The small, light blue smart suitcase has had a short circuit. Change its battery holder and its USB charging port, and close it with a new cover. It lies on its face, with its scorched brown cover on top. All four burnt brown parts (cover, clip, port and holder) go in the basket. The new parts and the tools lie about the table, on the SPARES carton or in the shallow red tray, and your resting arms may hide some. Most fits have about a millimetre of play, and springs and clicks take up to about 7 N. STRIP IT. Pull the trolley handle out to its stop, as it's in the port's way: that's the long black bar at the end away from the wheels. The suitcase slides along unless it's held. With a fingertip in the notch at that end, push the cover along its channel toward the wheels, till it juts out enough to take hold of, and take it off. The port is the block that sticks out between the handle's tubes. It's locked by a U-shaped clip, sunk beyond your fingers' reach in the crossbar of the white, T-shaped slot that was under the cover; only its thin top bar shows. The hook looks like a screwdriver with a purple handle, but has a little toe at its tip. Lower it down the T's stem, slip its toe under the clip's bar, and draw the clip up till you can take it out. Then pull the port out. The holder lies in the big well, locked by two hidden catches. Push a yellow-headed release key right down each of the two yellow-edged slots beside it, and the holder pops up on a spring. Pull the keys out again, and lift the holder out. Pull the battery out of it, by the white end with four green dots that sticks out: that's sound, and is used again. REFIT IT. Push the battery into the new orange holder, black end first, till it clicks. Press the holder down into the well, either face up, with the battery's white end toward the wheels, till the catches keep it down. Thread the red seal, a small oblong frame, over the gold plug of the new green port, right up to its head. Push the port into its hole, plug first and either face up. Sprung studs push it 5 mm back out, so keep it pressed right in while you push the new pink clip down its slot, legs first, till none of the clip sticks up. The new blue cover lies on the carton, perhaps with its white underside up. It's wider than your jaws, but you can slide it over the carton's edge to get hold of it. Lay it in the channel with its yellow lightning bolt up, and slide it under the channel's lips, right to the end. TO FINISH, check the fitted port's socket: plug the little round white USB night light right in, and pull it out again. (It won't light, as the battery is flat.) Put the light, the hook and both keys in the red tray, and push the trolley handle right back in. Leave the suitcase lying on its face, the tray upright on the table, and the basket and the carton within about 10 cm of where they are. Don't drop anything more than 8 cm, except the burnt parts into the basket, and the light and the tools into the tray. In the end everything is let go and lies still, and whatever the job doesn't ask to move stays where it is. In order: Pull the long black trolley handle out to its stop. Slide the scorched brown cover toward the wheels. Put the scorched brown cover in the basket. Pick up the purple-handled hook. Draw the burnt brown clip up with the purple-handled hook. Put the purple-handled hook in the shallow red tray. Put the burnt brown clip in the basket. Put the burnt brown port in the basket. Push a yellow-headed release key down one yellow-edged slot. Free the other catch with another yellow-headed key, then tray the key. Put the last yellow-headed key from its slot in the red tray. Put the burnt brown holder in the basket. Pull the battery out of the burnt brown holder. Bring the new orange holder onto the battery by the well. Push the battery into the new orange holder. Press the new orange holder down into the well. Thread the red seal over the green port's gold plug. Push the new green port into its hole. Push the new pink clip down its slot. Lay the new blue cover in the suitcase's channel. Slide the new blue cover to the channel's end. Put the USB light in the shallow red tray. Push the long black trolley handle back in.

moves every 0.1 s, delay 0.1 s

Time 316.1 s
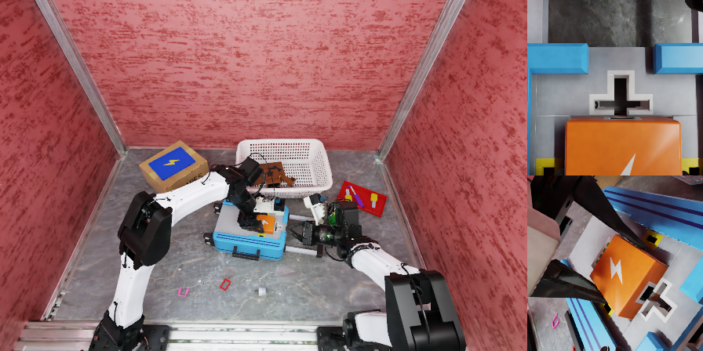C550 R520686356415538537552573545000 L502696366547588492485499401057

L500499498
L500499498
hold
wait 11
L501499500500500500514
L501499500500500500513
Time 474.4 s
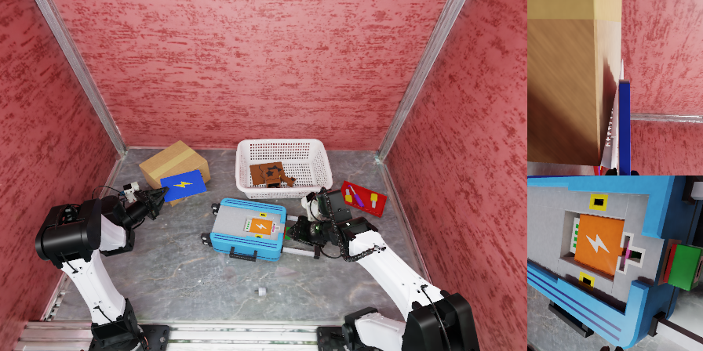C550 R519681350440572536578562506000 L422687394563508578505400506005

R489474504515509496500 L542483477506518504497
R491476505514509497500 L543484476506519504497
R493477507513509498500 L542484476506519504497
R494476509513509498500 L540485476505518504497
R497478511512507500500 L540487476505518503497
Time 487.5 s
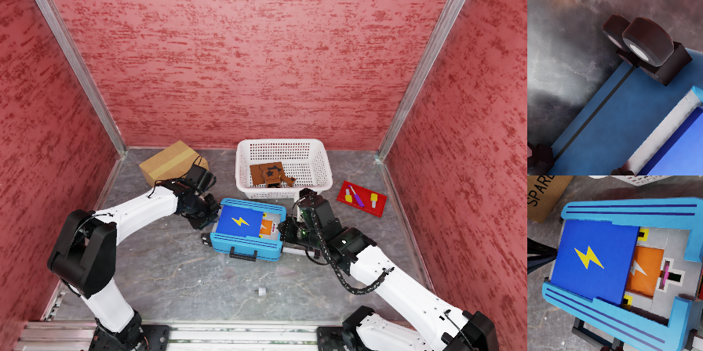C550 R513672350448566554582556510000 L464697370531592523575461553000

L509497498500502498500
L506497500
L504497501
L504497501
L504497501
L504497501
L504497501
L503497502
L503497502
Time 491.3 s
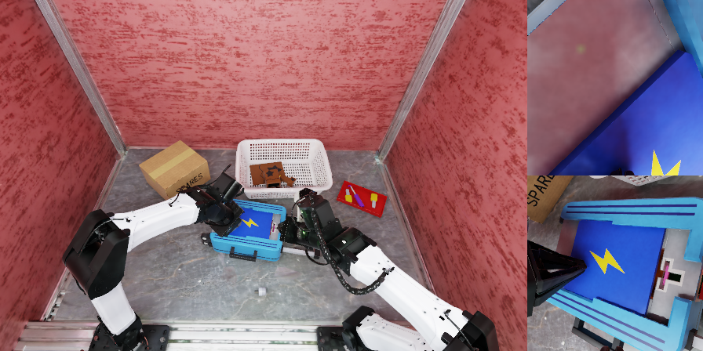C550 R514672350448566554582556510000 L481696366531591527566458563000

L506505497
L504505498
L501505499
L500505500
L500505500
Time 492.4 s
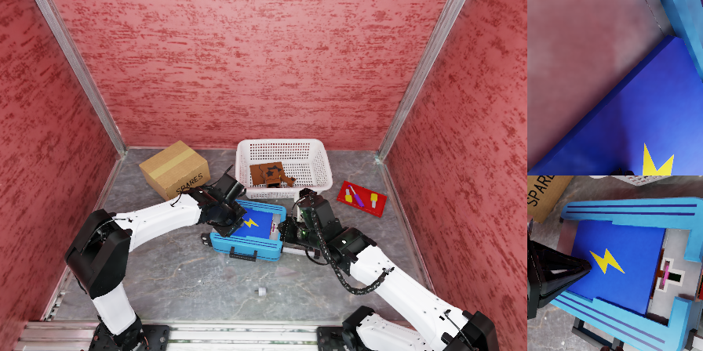C550 R514672350448566554582556510000 L483696366533590527565457562000

L497505498
L491505501499498503500
L485504504500497505500
L482497504500497505500
L480489502500497505500
L468484510500497505500
L458479516501498504500
L462489517502499503500
L473499513503501501500
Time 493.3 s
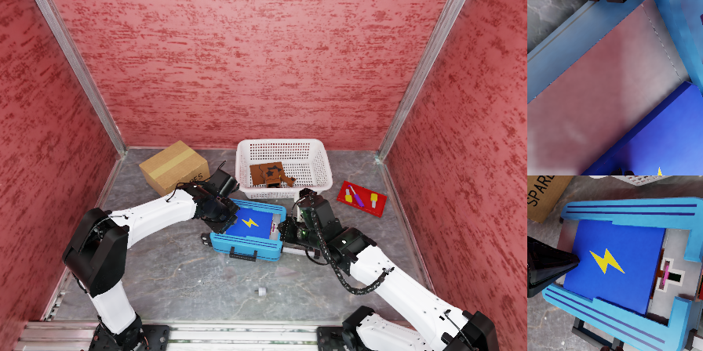C550 R514672350448566554582556510000 L473696370528592526564462567000

L488502505504503500500
L495504503504503499500
L499500503504502499500
L498500502503502499500
L497500501
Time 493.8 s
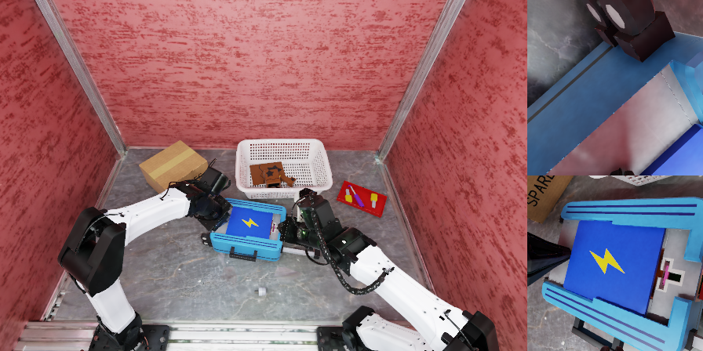C550 R514672350448566554582556510000 L471698371528592528565460565000

L497500501
L501500499
L505500499
L509500498
L510500499
L514500499
L516500498
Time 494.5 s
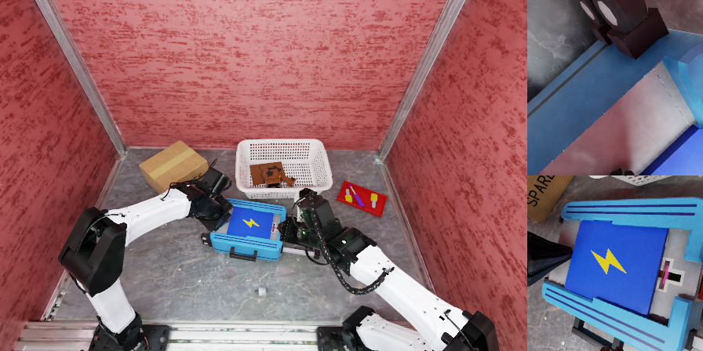C550 R514672350448566554582556510000 L473698371529592529565460564000

L516500498
L516500497
L516500497
L518500496
L519499495499502497500
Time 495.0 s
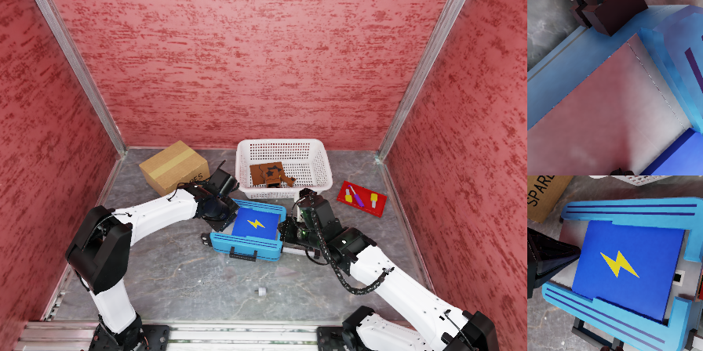C550 R514672350448566554582556510000 L477698371527591530565460564000

L519498494498503496500
L520498493498504494500
L522497492498505493500
L525497492499506492500
L527496491499507491500
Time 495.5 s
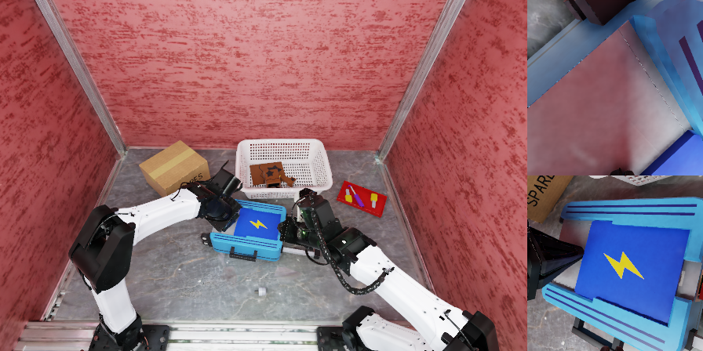C550 R514672350448566554582556510000 L478698371527592530565460565000

L530496490499508490500
L532495489498508490500
L532495489498508490500
L531495490499508490500
L530495490499508490500
L529495490498508490500
L528495490498508490500
L528495490498508490500
L528495490498508490500
L528495490498508490500
R499503496501495498540 L522497492499506492500
R499506492502490496540 L516498495499504494500
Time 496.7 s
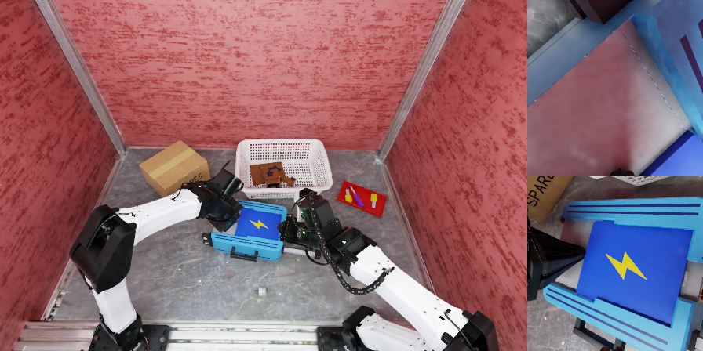C550 R513672350448566554582556510014 L479698371527592530565460565000

R499511486503483492533 L508499498499502497500
R498514482504478490509 L501500501500501500500
R499514480505475489505 L497493501
R499514479506473489500 L494485501
R499514478506473489500 L491478501
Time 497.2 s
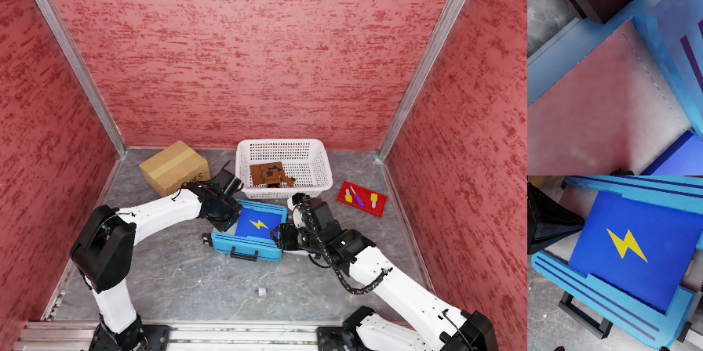C550 R513677345445571544583546532047 L479698371527592529565460565000

R498514478506472489500 L489471501
R498515477506472489500 L492471504
R498515477506472488500 L495473505503501498500
R498518476505472488500 L498476504504501497500
R498518476505472488500 L499477504505501497500
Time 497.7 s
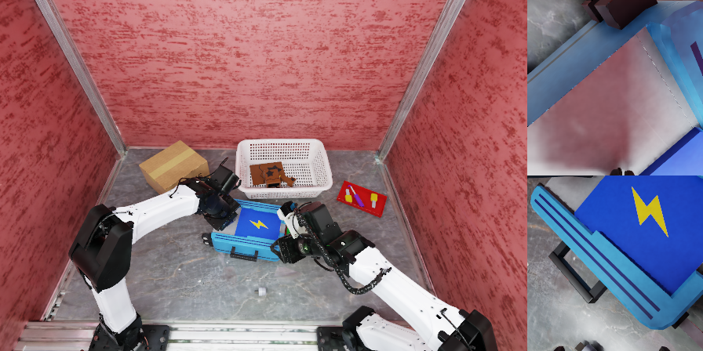C550 R513681339443576533575531559047 L476696370525594525566465566000

R498519475504471488500 L499477505505501497500
R498518475504471488500 L499477505505501497500
R499518475504471488500 L500478505505500497500
R499517474504471488500 L501483505505500497500
R499517475504472489500 L501491502503500498500
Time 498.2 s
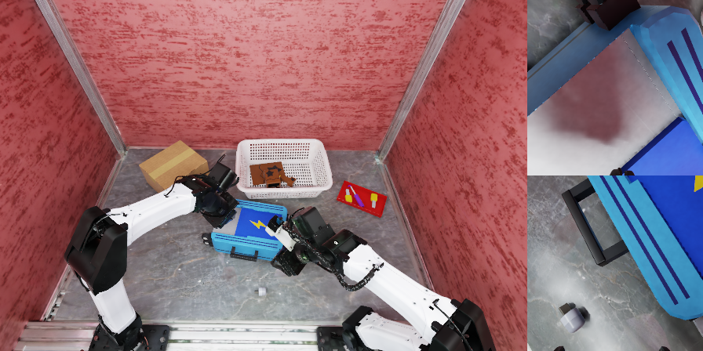C550 R512688332447583519555516582047 L476691371528592528565460564000

R499517475504472489500
R500516477504473489500 L500502501
R502516478504475489500 L500503501
R503513483503481490500 L500502501
R504511486503484491500 L500502501
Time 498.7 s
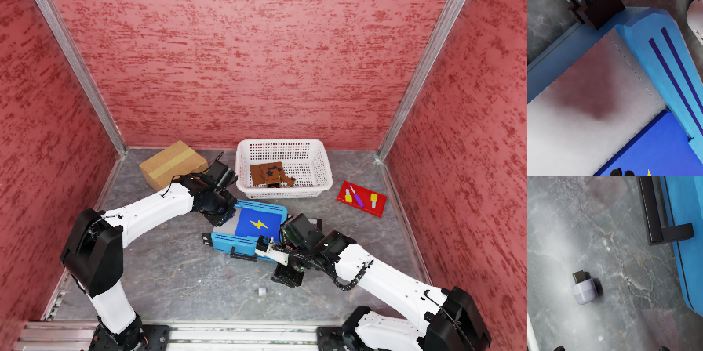C550 R511693324453588508528507596047 L476690371528591529565460564000

R504510488502486492500 L500503500
R504509488502487493500 L500503500
R504508489501488493500 L500503499
R503508489501488493500 L499503499
R503509489501489493500 L499504498
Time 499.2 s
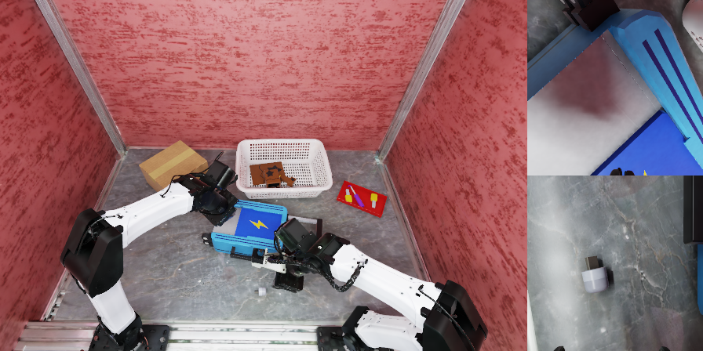C550 R511696321458591504514502599047 L476690372529591529565459564000

R503506491501491495500 L499503499
R503503493501494496500 L500502499
R504503495500497497500
R504502495499498497500
R504502495499498498500
